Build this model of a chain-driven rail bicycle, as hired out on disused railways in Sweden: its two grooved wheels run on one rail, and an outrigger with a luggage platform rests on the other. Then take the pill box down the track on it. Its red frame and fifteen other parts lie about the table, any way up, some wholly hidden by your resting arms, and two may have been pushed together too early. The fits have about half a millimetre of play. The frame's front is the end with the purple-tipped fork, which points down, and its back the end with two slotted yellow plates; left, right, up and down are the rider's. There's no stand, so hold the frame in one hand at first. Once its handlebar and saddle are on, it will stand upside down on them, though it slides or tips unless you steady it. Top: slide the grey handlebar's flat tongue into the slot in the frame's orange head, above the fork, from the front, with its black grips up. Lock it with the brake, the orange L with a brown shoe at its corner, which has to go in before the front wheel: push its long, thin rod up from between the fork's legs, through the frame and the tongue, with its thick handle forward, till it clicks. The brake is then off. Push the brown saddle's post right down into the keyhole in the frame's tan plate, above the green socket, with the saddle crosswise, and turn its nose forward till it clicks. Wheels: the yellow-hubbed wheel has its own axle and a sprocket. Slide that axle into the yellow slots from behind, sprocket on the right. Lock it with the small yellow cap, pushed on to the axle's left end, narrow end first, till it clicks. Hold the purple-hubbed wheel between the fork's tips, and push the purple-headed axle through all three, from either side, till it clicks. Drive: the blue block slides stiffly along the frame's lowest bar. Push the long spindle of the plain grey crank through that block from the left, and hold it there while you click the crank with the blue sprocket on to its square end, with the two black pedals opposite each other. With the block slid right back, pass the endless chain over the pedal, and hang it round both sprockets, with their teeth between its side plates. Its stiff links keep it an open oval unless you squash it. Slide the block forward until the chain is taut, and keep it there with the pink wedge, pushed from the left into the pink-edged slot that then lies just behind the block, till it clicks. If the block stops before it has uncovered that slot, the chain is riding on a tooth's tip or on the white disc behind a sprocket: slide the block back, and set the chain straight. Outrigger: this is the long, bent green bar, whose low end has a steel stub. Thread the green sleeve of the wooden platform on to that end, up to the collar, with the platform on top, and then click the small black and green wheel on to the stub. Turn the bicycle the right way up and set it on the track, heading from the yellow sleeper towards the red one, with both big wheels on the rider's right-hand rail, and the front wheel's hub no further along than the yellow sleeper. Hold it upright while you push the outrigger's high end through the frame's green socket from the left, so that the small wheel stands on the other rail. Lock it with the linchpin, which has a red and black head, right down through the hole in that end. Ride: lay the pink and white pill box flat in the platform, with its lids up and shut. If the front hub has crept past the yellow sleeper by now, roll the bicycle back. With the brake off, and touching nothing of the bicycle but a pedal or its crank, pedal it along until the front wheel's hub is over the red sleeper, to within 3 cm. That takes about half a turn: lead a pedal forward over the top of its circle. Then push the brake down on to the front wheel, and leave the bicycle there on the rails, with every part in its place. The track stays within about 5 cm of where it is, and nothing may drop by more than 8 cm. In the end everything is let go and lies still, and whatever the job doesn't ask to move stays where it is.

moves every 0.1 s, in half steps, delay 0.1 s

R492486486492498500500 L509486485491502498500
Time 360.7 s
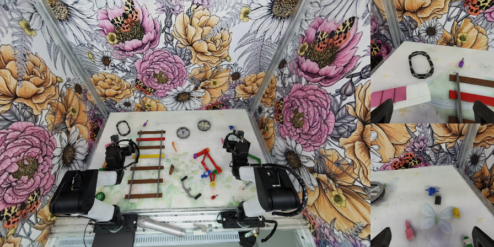C550 R582690379517527595598496483093 L414691373482525595598499519094

R486472469484496502500 L515472471483504498500
R471438437468494504491 L530438439466506496491
R455414415454490506491 L544414416451510496491
R443412393436488508488 L556412397434512494488
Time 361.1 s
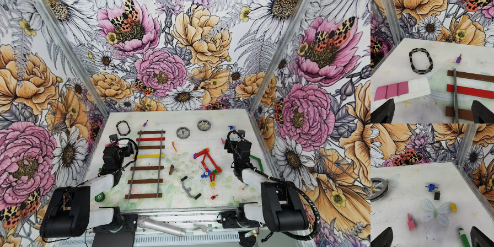C550 R580682373515533593599496485088 L417683368484532593599499517088

R448440371417488507492 L555436378416510495493
R451476350400488503489 L555468355400510495490
R450480333393488503493 L555468337391510495493
R450462323396488504495 L552450325396508496495
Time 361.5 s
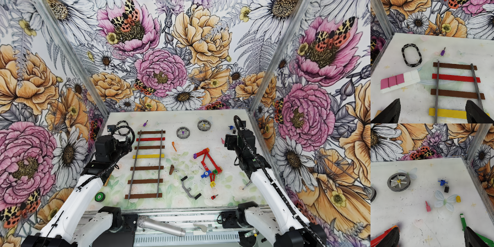C550 R570662362506554584600497494073 L427664358493553584600499509074

R453452320400490503500 L546438321398508498500
R469476343413494500500 L531464341409504501500
R485502361425496497500 L516492362422502504500
R504524398443500496500 L500522395443498504500
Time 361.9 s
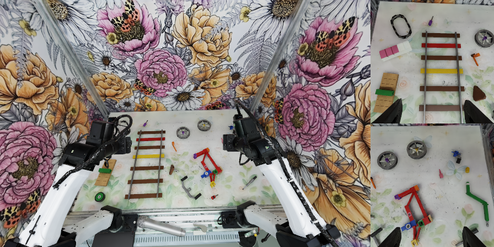C550 R561648345498580561600500504071 L436649341501580561600497502072

R509522430462502497500 L493522425462498504500
R507516457479504497500 L492514453478498504500
R505510472487502499500 L495502472488498501500
R501504481492502500500 L497496482
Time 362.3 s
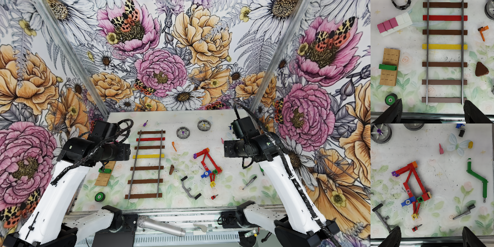C550 R561651336499589546600499503071 L436652331499589545600500503072

R500502485 L499494488
R499500490 L499496490
R498498494 L498498494
hold
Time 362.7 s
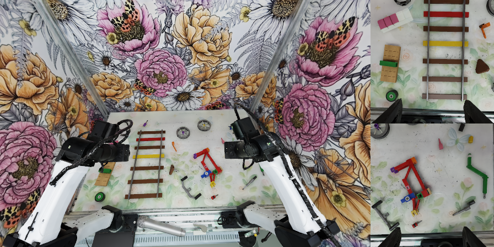C550 R561651334499590543600499503071 L436651330499590543600500504072

hold
hold
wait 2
R496520507500494500495 L516514500499502498500
R491540515498490499495 L532528496495502497500
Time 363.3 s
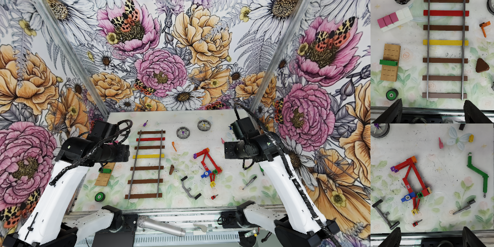C550 R561651334499590543600500503070 L436651329499591542600500503072

R483588529493480498485 L568560491490504492487
R476622541491470496487 L590588489484504488487
R468644554491464496481 L607606489479502485485
R463648565494460500488 L614610493481498482491
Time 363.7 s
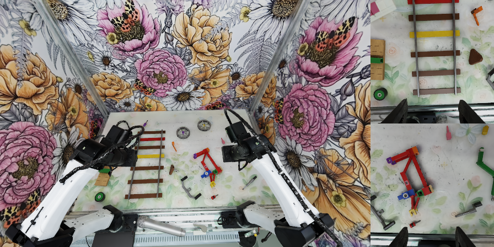C550 R559666335498594535599498512051 L447660326504593536600497497057

R461648572496458501482 L621610495480496480486
R461648574498456501488 L625610494480496478490
R463640572501458502493 L627608494481496476486
R466632567501458502500 L628610492481498476491
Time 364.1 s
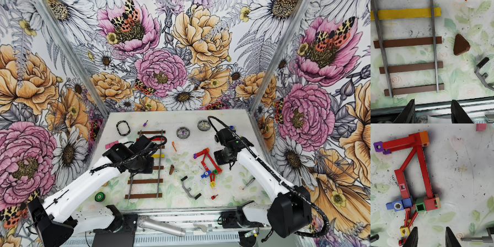C550 R554691342494597524596498530031 L465678323511597523599490494040

R473600555503466503500 L629610489479500474490
R480570542505474503500 L631610489479500474495
R491536527507484504500 L625606488479500476500
R499518513505490503500 L620600485481502476500
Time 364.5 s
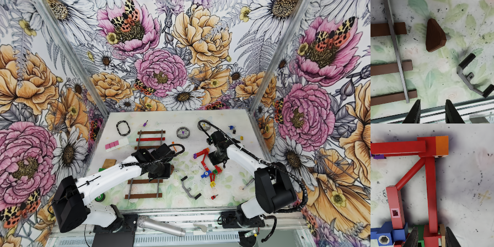C550 R549707350491597521590499543031 L484695321520597511598481494029

R504514501502494501500 L592576488484500479500
R509514494 L568556491488500485500
R508516492 L537532492493498489500
R510514491 L519518493496500493500
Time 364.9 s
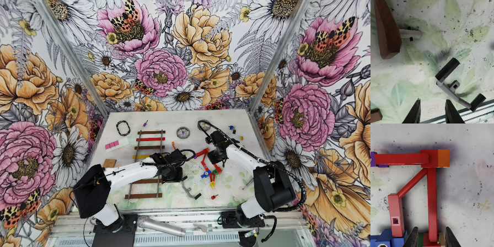C550 R548707352489597524589499545031 L498707320528596504596473495029

R508512492 L506512492
R505506497 L500512492
L496514491
L493516489
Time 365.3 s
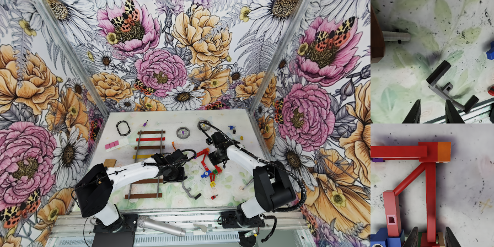C550 R550709351489597522589499546031 L500707321531595504595469495029

L491514490
L494512491
L497506497
hold
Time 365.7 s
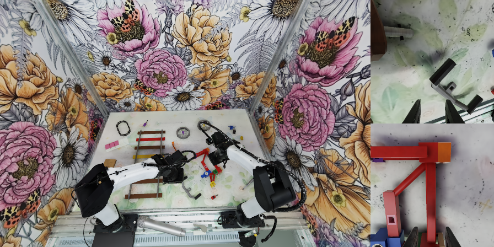C550 R549709351489597522589499546031 L500708320530595503595470495029

hold
R500510500 L503512497
R498520501 L507520496499502502500
R498532501499500502500 L513530495
R495538505 L514534496
